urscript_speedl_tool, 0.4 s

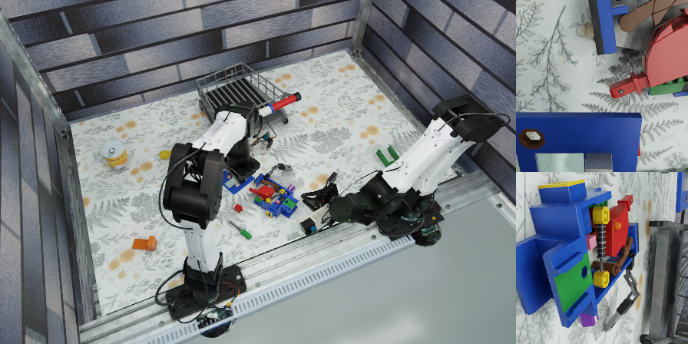R 133 883 555, -71 47 53, -29 -88 38, 15. L -51 858 604, 0 100 1, 69 0 -73, 11. Camera 955, 0 81 59, 100 0 0

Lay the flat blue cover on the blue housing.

speedl(in_tool([0.000, 0.000, 0.000, 0.00, 0.00, 0.00]), a=5) # right
rq_move(211) # right
speedl(in_tool([0.081, 0.120, -0.011, 0.00, 0.02, -0.13]), a=5) # left
rq_move(238) # left
